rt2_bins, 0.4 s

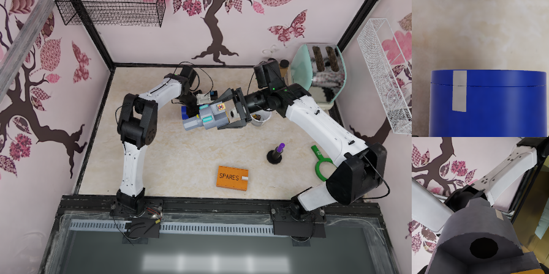R 231 4 322, -27 94 -21, -87 -33 -36, 73. L 421 65 54, 4 -49 -87, -99 -10 1, 94. Camera -130 20 875, 46 3 -89, 3 -100 -2

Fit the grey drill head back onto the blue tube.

0 128 128 128 128 128 128 170 127 128 127 129 129 128 11
